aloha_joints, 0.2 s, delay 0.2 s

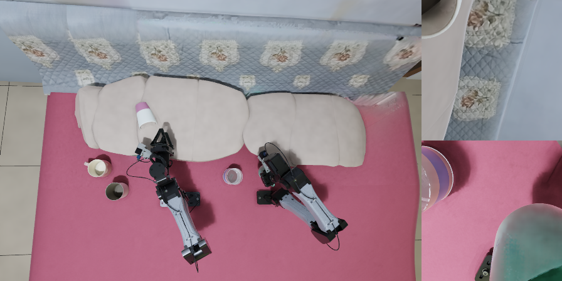R joints 37 60 61 -84 -5 14, 118 -144 158, 4 14 -99, 40 -91 -11, 4. L joints 26 39 28 4 26 -101, 293 313 264, 99 0 -11, 11 25 96, 51. Camera 117 200 1220, 15 -9 -98, -1 -100 9
[0.453, 0.683, 0.487, 0.069, 0.448, -1.763, 0.55, 0.648, 1.041, 1.059, -1.471, -0.087, 0.238, 0.05]

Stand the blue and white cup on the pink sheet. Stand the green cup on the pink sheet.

[0.476, 0.729, 0.534, -0.036, 0.250, -1.720, 0.54, 0.682, 1.115, 0.850, -1.319, 0.000, 0.338, 0.00]
